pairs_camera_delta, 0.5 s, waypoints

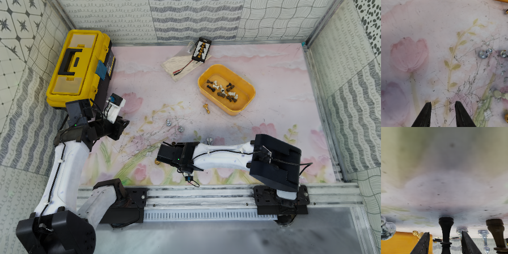R -7 77 836, 2 -20 98, -100 2 3, 36. L -254 -22 772, 33 -23 92, 87 45 -20, 27. Camera 838, -2 -36 -93

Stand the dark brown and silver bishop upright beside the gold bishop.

R: position x=-2 y=-11 z=-28 rotation rx=-0.5 ry=+0.0 rz=+0.0 grip=+1 | L: position x=+0 y=+0 z=+0 grip=+1
